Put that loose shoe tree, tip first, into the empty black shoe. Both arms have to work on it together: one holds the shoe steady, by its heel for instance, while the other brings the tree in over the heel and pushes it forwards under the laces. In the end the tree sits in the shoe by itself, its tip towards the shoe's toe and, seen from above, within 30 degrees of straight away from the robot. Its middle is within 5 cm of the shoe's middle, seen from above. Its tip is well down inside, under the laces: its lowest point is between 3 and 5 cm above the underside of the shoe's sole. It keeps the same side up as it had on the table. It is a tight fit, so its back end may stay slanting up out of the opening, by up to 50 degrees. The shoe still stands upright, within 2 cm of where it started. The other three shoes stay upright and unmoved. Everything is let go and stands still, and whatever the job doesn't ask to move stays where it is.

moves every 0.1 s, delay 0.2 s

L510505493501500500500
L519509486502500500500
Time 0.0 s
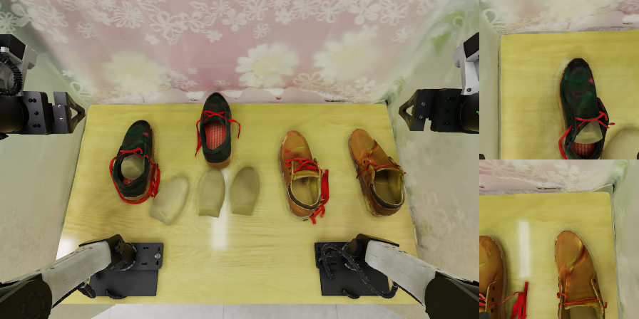C573 R589602297499589545600503497094 L411606308503587550600498498094

L529512478504500501500
L531507476508499501500
L530506477510497501500
L518503487508495500500
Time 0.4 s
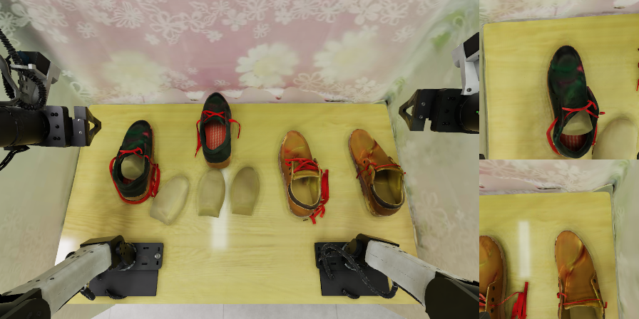C573 R589602297499589545600503497094 L418612302505588547600498494094

L517505489507494499500
L520508489508494499500
L527512482508495500500
L518505487508494499500
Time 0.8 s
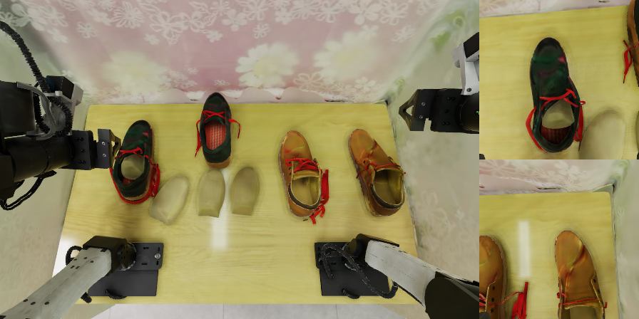C573 R589602297499589545600503497094 L427616295505586551600499492094

L514504489509492499500
L515509490508491499500
L524514483508493499500
L515508489508492498500
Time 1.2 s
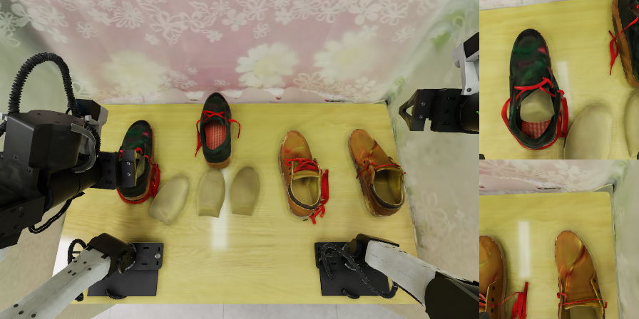C573 R589602297499589545600503497094 L436620289505584554599500490094

L512508491508489497500
L512510490509489497500
L521515485509492498500
L513510490508491497500
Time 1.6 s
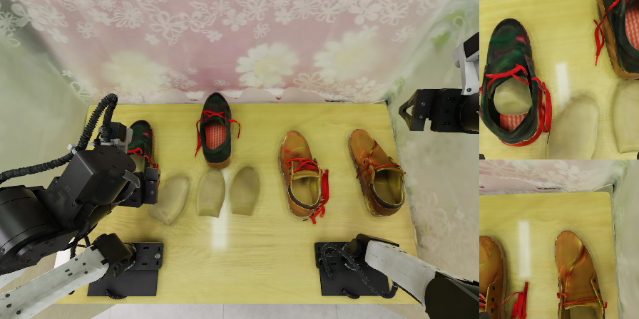C573 R589602297499589545600503497094 L445626282505583556599502489094

L512511492507489497500
L513515492507490498500
L520522486507493500500
L514517491506493500500
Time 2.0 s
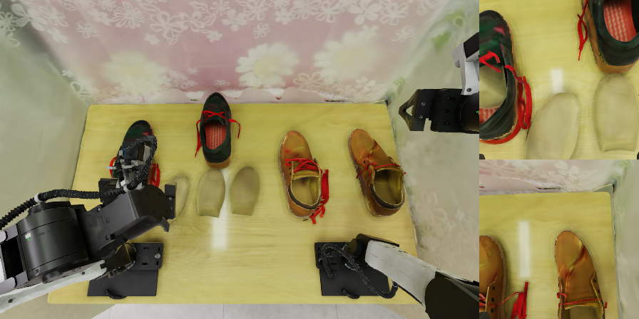C573 R589602297499589545600503497094 L452631276507580560599499489094

L514516493507492498500
L516517492507493497500
L520522487507495498500
L515518491506495498500
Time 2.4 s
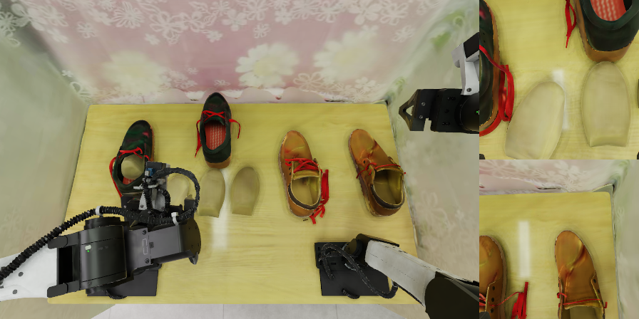C573 R589602297499589545600503497094 L459638271505579562600502491094

L514518493507494498500
L514517494507495497500
L515520492507497499500
L512518494506497499500
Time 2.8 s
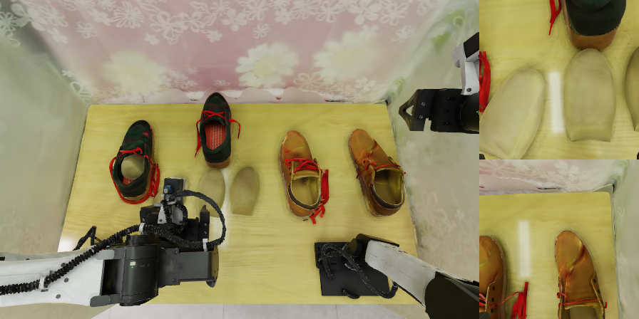C573 R589602297499589545600503497094 L466646266505577563600500492094

L509511497506497499500
L506509499506497499500
L504508500505498500500
L502507500505498501500
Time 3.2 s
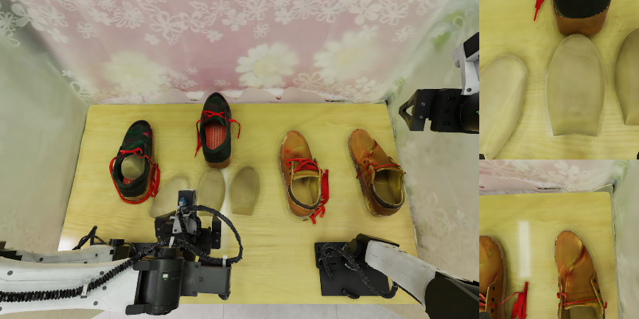C573 R589602297499589545600503497094 L471652262505576565600499493094

L500506501505499501500
L500505501505499502500
L499505501505500502500
L499505501505500503500
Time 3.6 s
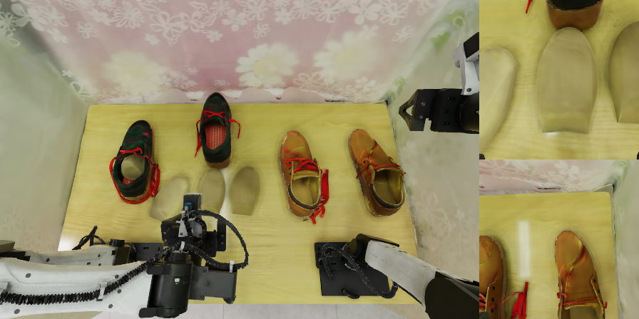C573 R589602297499589545600503497094 L474655261506576565600497494094

L498504502505500503500
L496502503505500503500
L495500504505500503500
L494499504505500503500
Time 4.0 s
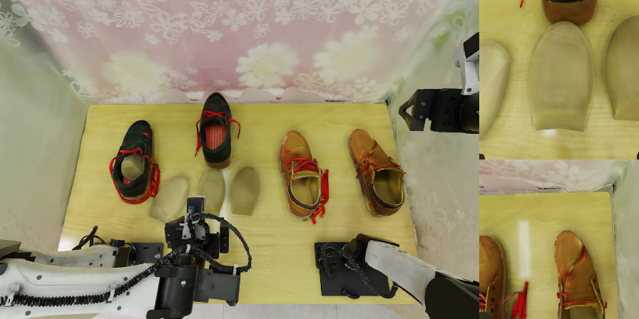C573 R589602297499589545600503497094 L475657260506576565600497494094

L494499504505500503500
L493499504505500504500
L493499505505500504500
L493499504505500504500
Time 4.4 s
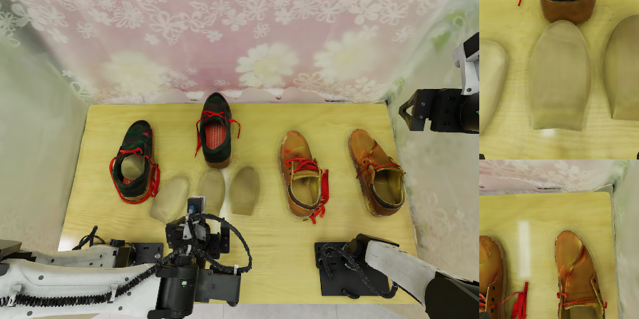C573 R589602297499589545600503497094 L475657259506576565600496495094

L493499503504500503500
L494499502502500503500
L494499502501500503500
L496499501
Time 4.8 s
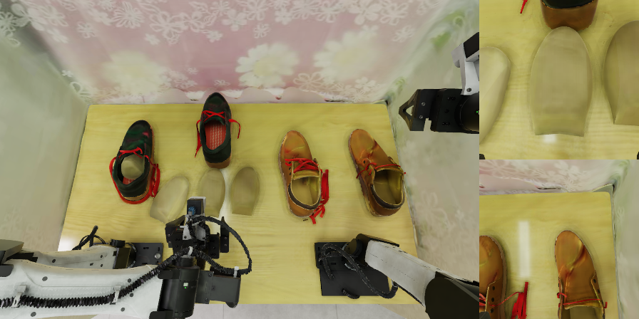C573 R589602297499589545600503497094 L475657260506573568600497494094

L497499501
hold
hold
hold
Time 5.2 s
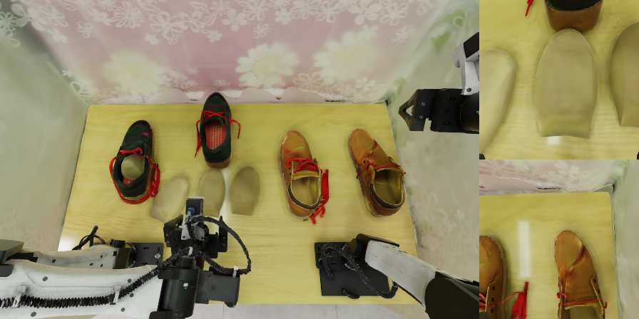C573 R589602297499589545600503497094 L474657261505572569600499494094

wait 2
L502514501503501499500
L504527503506502499500
L506540507508502499500
L512541507507503495500
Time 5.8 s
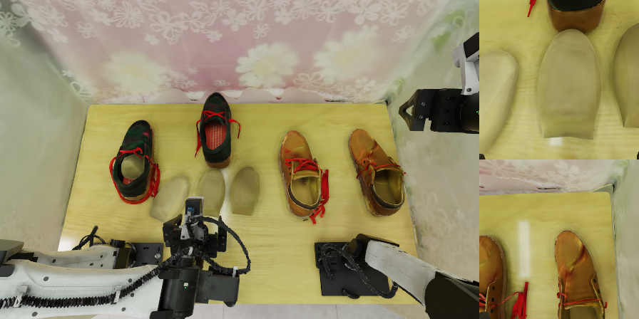C573 R589602297499589545600503497094 L473659261503571570600502494094

L518532507506503491500
L520525509504503490500
L520520510503502491500
L517518511503502492500
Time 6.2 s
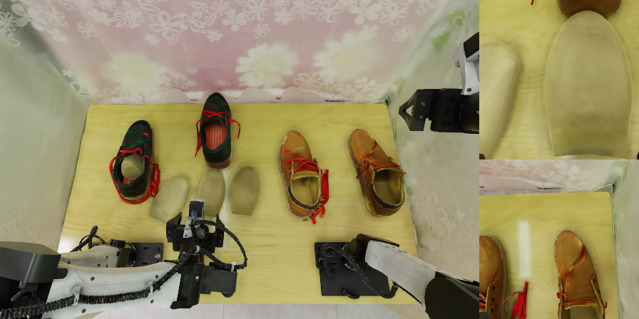C573 R589602297499589545600503497094 L471671263501566575599507492094

L514515511502501494500
L513511508502502494500
L513507508501501495500
L511506509501501495500
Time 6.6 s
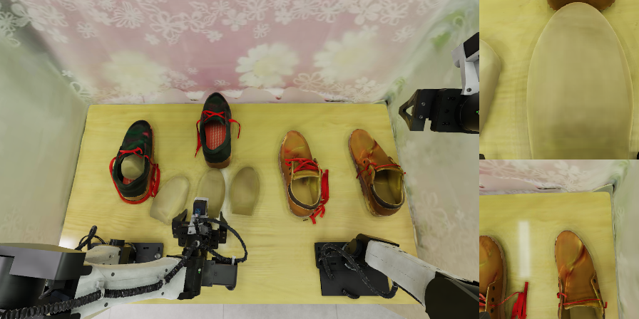C573 R589602297499589545600503497094 L473677266504565576600504491094

L509505510501501496500
L508506510501501496500
L508505510501501497500
L508504508501501497500
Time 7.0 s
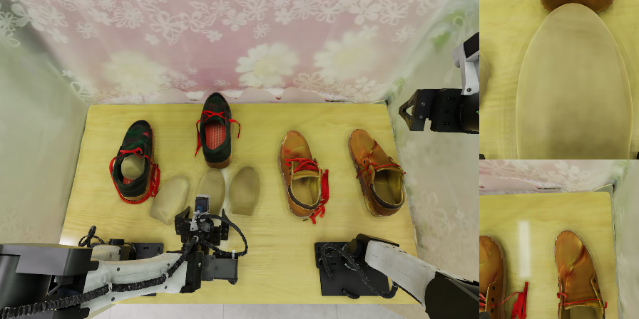C573 R589602297499589545600503497094 L474679268505564576600502491094

L507504505
L506503503
L505503502
L504503502
